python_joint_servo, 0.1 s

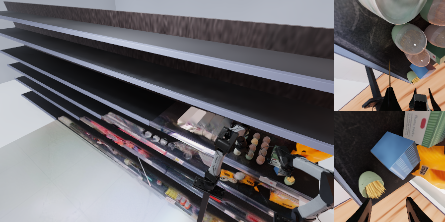R joints 29 83 54 -42 33 -53, 305 -183 109, 49 -34 -80, 82 -13 56, 50. L joints -15 99 74 -52 28 -65, 324 77 118, 7 -51 -86, 70 -59 40, 0. Camera -677 205 1094, 71 39 -59, 48 -88 0
right.servo_j([0.513, 1.455, 0.938, -0.738, 0.570, -0.918])
right.gripper.move(0.050)
left.servo_j([-0.270, 1.720, 1.297, -0.915, 0.486, -1.129])
left.gripper.move(0.000)

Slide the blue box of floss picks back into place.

right.servo_j([0.490, 1.400, 0.838, -0.589, 0.472, -0.800])
right.gripper.move(0.068)
